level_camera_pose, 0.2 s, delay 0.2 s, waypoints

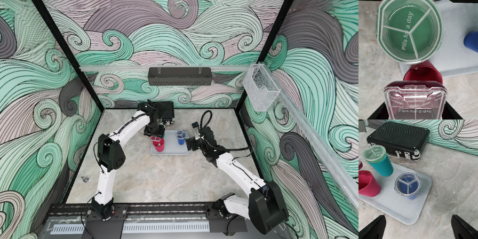R 86 716 466, -34 58 74, 91 0 42, 89. L -138 754 498, 1 100 9, 98 1 -18, 67. Camera 898, 1 77 64, 100 -1 0
R521679366466558574591500542089 L466688374501600509598501482067

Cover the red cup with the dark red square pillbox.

R522679366464558573590500544089 L468691374500600500596501472057
